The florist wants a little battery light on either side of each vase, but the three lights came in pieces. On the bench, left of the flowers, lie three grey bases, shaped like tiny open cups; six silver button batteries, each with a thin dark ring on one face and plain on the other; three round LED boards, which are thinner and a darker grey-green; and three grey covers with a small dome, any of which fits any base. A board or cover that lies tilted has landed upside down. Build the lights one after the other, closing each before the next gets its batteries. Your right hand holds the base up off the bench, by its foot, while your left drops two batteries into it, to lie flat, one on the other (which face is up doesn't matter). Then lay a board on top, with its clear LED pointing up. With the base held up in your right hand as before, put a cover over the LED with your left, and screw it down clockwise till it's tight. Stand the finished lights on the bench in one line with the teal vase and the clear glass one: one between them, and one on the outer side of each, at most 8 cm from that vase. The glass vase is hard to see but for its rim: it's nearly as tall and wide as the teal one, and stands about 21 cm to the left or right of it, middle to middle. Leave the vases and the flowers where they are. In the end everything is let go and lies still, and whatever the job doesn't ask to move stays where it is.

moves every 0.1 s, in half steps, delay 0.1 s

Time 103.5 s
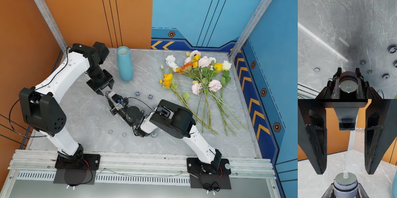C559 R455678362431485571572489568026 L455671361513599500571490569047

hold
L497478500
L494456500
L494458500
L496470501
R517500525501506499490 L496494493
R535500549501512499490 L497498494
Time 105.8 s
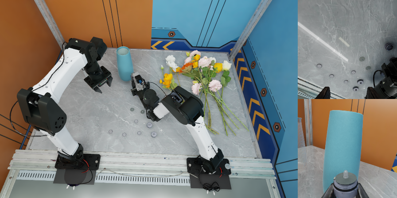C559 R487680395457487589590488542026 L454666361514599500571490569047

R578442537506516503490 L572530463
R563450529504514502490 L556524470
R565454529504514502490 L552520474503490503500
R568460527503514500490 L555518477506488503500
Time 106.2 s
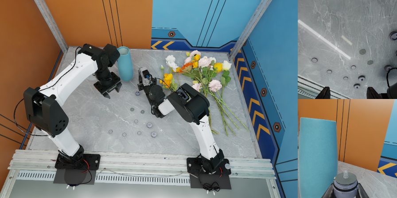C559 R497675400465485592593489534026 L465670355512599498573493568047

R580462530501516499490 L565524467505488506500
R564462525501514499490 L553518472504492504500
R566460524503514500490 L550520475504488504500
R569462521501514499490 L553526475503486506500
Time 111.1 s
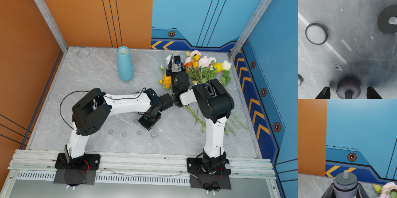C559 R539665413495484599599489504026 L507709333500600501565500576047

hold
hold
hold
hold
L501500501500502500468
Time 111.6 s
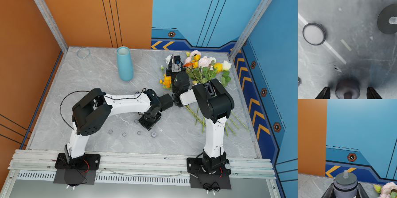C559 R539665413495484599599489504026 L507709333500600501565499576047

L501500501500502500468
L501498501500502500483
L501498501500500500487
L501496501500500500487
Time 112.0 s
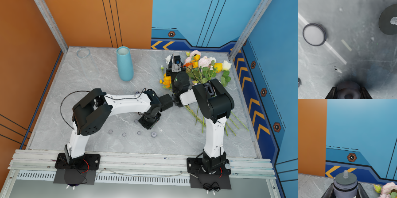C559 R539665413495484599599489504026 L507709333500600501565500576029

L501496501500500500487
hold
L501496501
L501496501
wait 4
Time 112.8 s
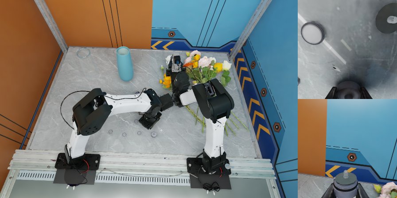C559 R539665413495484599599489504026 L508709333500600501565500576029

hold
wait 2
L497472503500498500490
L491442505499496499490
L488420505500494497490
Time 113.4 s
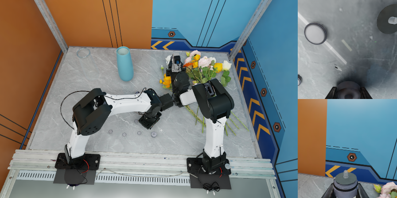C559 R539665413495484599599489504026 L508707333499600500565501576029

R471500492500494500490 L468412510499484496490
R443502482500488500490 L448406518499476493490
R422504477500482500490 L440408523499470490490
R410508474500480500490 L435418524499466490490
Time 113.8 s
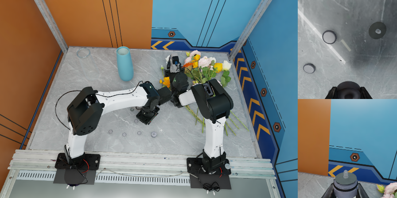C559 R531666411488484598599489510026 L501694338500600501557499582029

R413512477500482500490 L434430520496466490490
R414512478501482501490 L430442519495466491490
R412510478501482501490 L426446517493466493490
R410502477503482503490 L426448514493468493490
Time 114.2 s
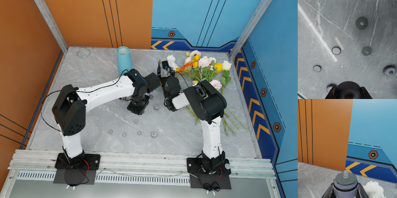C559 R519671407479487597597488519026 L492687344503600501544497590029

R412496475506482503490 L427448513493468490490
R412496473507482505490 L427446513493468490490
R413498471504482504490 L429446514493468490490
R413500468504482504490 L430446513493468490490
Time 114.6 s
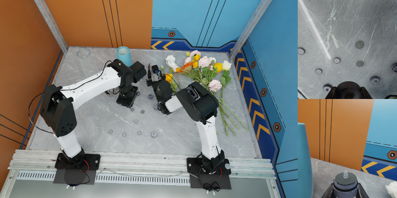C559 R505674402469487594595488529026 L480680349505600500528498596029

R440492479504488504490 L457458504496478490490
R440492477504488504490 L461452508499478487490
R437494474504486504490 L457446513499476487490
R422498466504482504490 L447438519501472486490
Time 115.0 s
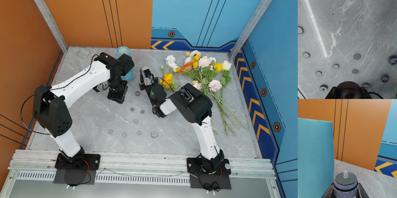C559 R496676398462487592592488536026 L471676353507600498516501599029

R436496472504486504490 L458448514500478489490
R438498468504486504490 L462452506500482489490
R436496466504486504490 L462452506499482490490
R425496458504484504490 L453448514500480489490
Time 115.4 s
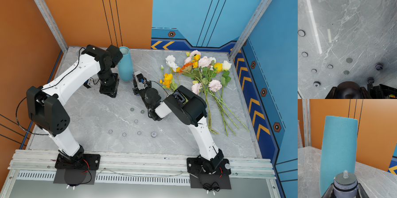C559 R486678392455487588589488543026 L463670357509600499504501600029

R438494465504486504490 L461456511502484490490
R442492461504486504490 L473474503500494492490
R442490458504486504490 L480488499499500493490
R433488448504484504490 L479492503502502493490
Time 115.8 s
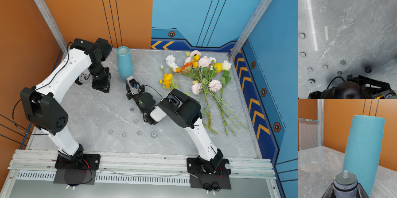C559 R476680386448487584585488551026 L457666360511599499497501600029

R445488458503486506490 L484492504502500493490
R447486454501486504490 L496492501502502493490
R449486451501486504490 L504492496502502493490
R446486444501486504490 L507492496502502493490
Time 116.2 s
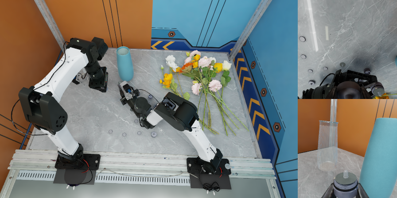C559 R468680378441486580581488557026 L454666361511599500497501600029

R452484451501488504490 L507492496502500493490
R459484456501488504490 L507492496
R469484466501492504490 L506492497
R473484471501492504490 L503492497
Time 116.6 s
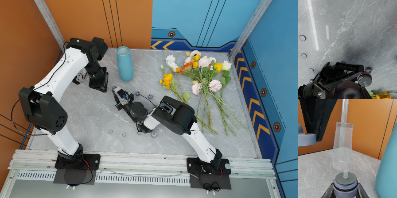C559 R461680369435486575576488563026 L455666361513599499497501600029

R473484471501492504490 L501492499
R476484474501494504490 L499494499
R478484479501494504490 L499496499
R481484482501496504490
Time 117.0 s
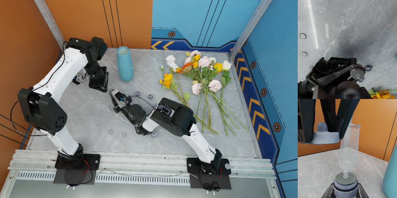C559 R458680366433486573574488566026 L455665360514599500497500600029

R482484484501496504490
R481484482501496504490 L499504501
R481484482501496504490 L499504501
R485484487 L500504500
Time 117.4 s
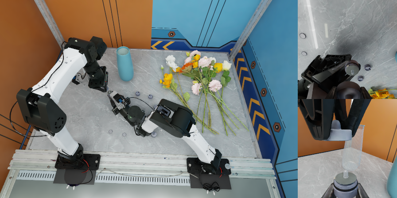C559 R456680363432486572573488567026 L455665360514599501497500600029

R489484494 L500504500
R493484498
R493484501
R493484501
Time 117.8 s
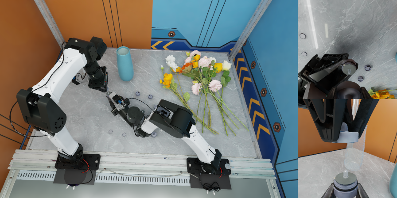C559 R456680362431486571573488568026 L455665360514599500497500600029

R492484500
R494486500
R496492498
R499496499
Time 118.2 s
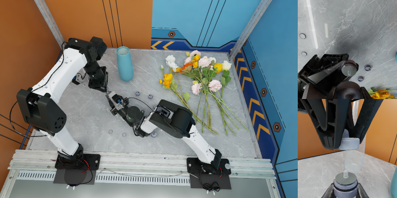C559 R455679362431485571573488568026 L455665360514599500497500600029

hold
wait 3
L503512500
L503520500
L504526499
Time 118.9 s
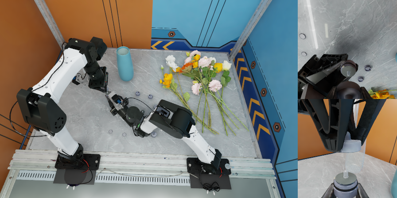C559 R455679362431485571572488568026 L454667360514599499497501600029

L504516502
L504510504
L504508504
L504510502
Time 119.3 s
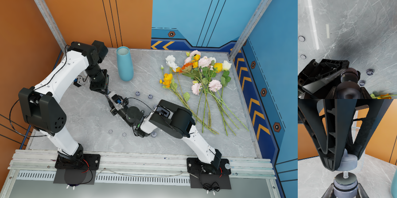C559 R455679362431485571573488568026 L455670360514599499497502600029

L504510499
L506508500
L506500500
L506496500
